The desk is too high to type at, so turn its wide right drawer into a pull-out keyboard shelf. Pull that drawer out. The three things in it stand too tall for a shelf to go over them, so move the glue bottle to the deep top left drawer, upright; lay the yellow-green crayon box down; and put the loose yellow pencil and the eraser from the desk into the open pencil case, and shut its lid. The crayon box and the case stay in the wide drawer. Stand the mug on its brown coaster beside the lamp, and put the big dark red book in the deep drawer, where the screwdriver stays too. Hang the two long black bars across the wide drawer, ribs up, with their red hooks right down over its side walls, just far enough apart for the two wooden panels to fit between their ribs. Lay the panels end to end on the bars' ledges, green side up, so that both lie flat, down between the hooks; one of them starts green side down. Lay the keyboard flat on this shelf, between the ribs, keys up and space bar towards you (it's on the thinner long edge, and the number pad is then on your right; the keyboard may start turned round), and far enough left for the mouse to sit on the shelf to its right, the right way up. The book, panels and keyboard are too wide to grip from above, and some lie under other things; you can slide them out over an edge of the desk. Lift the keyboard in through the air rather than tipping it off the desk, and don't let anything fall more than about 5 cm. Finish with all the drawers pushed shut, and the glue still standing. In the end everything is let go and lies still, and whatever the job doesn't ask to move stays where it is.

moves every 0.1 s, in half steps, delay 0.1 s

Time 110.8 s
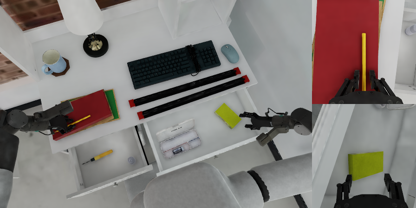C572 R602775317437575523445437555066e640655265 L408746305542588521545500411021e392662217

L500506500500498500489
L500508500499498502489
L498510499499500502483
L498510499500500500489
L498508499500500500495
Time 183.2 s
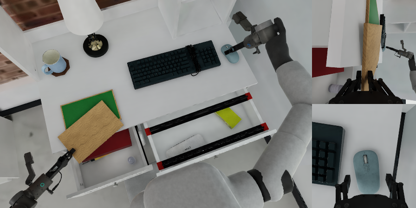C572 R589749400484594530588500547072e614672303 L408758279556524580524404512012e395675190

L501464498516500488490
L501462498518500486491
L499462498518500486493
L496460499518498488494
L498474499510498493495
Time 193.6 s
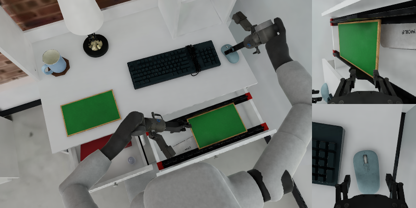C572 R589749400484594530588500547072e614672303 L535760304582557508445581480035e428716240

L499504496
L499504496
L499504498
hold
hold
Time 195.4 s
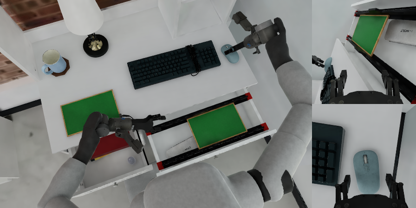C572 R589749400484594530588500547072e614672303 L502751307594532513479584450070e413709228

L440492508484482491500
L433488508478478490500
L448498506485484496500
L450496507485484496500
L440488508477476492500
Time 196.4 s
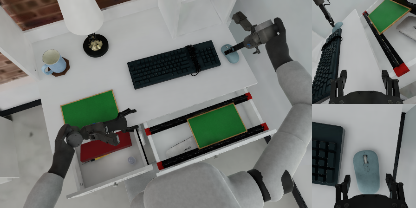C572 R589749400484594530588500547072e614672303 L476746312589528537512564424070e403700215

L442490508477470494500
L443492511478470496500
L447488510480470497500
L447488512478468496500e492480462
L449488511478468496500e493480465
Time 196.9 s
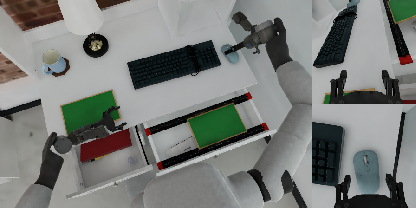C572 R589749400484594530588500547072e614672303 L460744315577534554537546419070e398692206

L451490511481468495500
L451490511483470495500
L453490512480470497500
L453490514480468497500
L454488516482468497500
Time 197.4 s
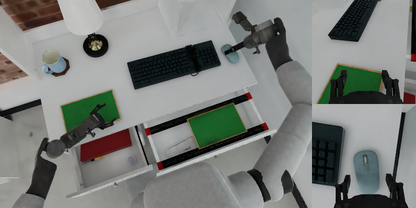C572 R589749400484594530588500547072e614672303 L447742318560543568562529427070e396687199

L454490516482468497500
L456490517482468497500
L455488519484466498500
L457486519485466496500
L459488520485468496500
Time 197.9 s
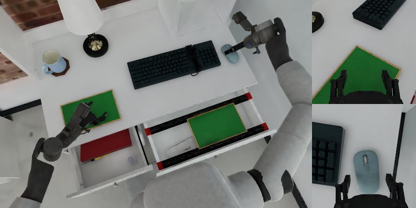C572 R589749400484594530588500547072e614672303 L435741322539554575583515446070e395683197

L456490523484468498500
L458492524485468496500
L460492524485468496500
L458496525485468496500
L455496527485466496500e510538532
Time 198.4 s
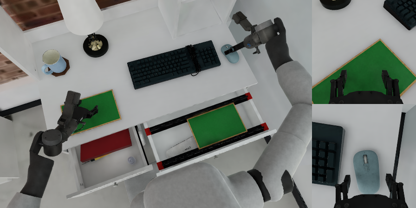C572 R589749400484594530588500547072e614672303 L423741327518565573596504472070e396685201

L455500527485466496500e514544537
L458506525485466496500
L455514527483466495500
L454512531485468496500
L456516529485470496500
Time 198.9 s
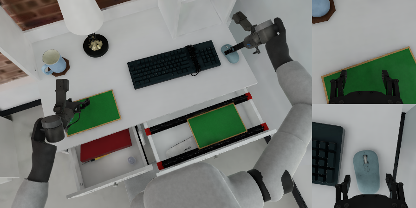C572 R589749400484594530588500547072e614672303 L411744333499577564600499503070e400695211

L462518525486472498500
L471514521490480499500e506498543
L481514517492486498500e499486533
L476512512492488500500
L483512510494490500500
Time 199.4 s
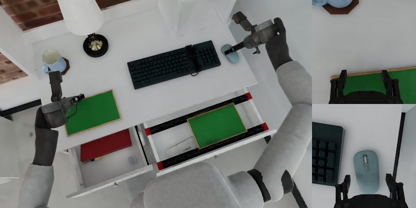C572 R589749400484594530588500547072e614672303 L403749337489583554597498523070e403698222

L487510509496492501500
L492510508496494499500e497484518
L490508507496494499500e493480517
L482506505495494503500
L486506504496492501500
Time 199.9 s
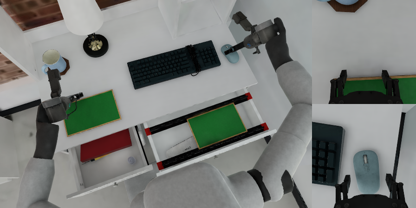C572 R589749400484594530588500547072e614672303 L400752339486586549595499530070e403696227

L495504505
L497500503e496488507
L499498504e495486505
L498496501
hold
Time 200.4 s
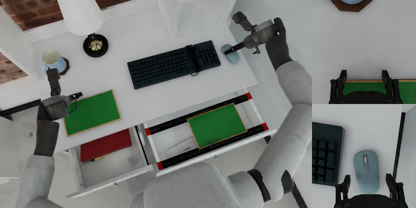C572 R589749400484594530588500547072e614672303 L399753340484587548595499532070e403695228

hold
hold
hold
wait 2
L499520502
L499540502499500502500
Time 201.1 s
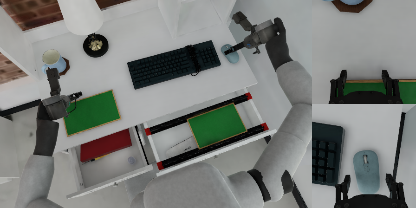C572 R589749400484594530588500547072e614672303 L399753340484586548595500532070e403695229

L502538499
L505526495
L506512487
L509510476
L509510461498494499500e488496470
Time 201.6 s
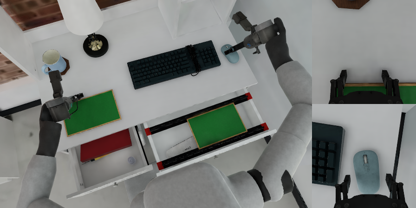C572 R589749400484594530588500547072e614672303 L399757339483586548594500533070e404696228

L508510450498486499500e489500464
L508510442498482501500
L513510437498480499500
L518510436497480497500
L517510438496480499500
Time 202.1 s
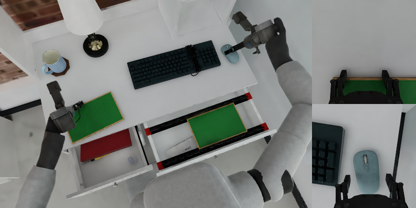C572 R589749400484594530588500547072e614672303 L400757327476586545588500548070e401697219

L521510439498478499500
L524510438498480499500
L526510443499482498500
L525510447499482498500
L525510455498486499500
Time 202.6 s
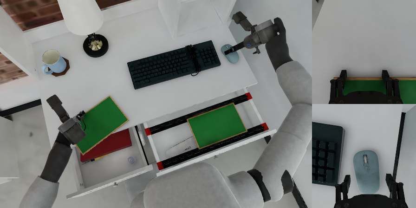C572 R589749400484594530588500547072e614672303 L404757313467586539577500564070e401697211

L523508461496490499500
L517508476497494497500e495492495
L510510488e494490498
L501494498
L498478501
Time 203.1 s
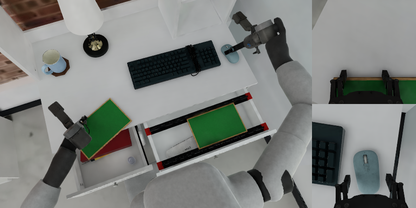C572 R589749400484594530588500547072e614672303 L407757308465586536572500570070e400696209

L492458508
L487444515
L492464512e489476509
L496486507e493484504
hold
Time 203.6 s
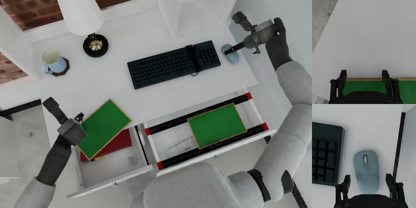C572 R589749400484594530588500547072e614672303 L405750309465587535572500570070e398693211

hold
hold
L504500495503512513460
L503500488503522528460
L506508479501526527473
